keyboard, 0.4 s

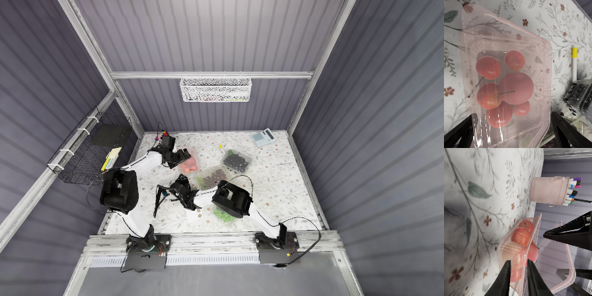R -239 834 457, -33 34 88, -14 -94 31, 22. L -233 785 547, 29 84 45, 85 -44 27, 90. Camera 889, 0 78 63, 100 0 0

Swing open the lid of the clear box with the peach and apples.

R> d4 w5 e1 L> d1
